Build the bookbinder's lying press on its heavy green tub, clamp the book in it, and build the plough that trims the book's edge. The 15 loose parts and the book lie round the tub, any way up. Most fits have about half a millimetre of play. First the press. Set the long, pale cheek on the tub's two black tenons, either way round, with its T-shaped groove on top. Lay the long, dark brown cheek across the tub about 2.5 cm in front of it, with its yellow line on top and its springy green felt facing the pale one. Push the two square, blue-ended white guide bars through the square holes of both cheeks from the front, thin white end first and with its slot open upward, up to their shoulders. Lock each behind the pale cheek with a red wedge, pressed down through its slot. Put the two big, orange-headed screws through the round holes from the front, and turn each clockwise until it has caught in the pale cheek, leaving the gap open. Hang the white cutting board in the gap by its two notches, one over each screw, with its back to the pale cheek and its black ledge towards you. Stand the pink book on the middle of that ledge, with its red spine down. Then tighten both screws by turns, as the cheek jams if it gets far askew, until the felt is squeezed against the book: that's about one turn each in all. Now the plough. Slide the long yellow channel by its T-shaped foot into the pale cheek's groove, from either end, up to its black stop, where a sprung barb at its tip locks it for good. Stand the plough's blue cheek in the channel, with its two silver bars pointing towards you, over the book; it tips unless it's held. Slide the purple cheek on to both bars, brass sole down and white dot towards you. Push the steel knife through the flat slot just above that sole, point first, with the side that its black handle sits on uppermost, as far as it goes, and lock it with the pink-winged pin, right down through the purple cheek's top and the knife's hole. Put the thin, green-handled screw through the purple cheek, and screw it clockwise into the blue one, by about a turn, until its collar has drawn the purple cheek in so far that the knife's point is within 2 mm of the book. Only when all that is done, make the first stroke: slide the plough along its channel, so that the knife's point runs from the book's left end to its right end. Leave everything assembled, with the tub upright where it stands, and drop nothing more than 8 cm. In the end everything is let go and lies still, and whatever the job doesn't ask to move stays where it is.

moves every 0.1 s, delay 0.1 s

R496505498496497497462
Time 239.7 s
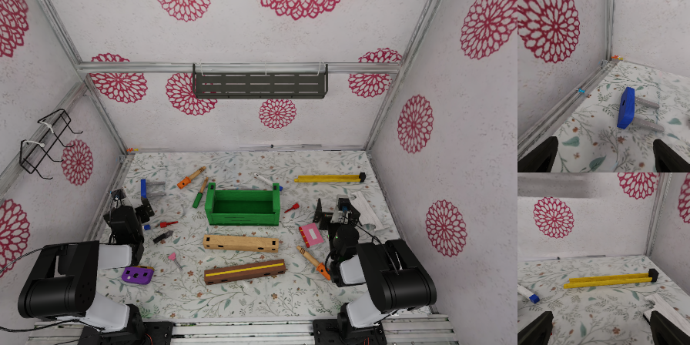C550 R561686374509505599600501491092 L383691377454528584588503547092

R492510497493493493462
R489511495491491491480
R488511494491490490500
R485512494489487488500
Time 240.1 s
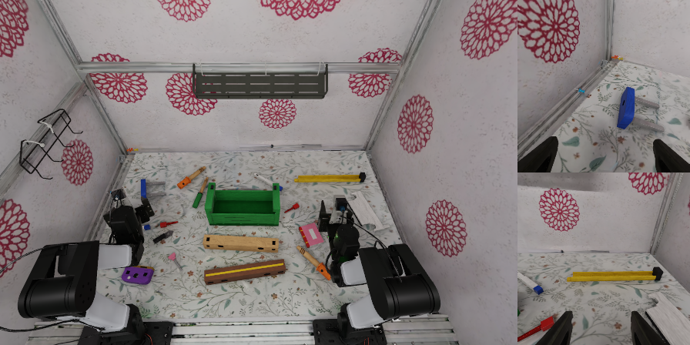C550 R559687374504509599600496497056 L383691377454528584588503547092

R482513494488485487500
R478516492486483486500
R475519491486481486500
R472520489485479486500
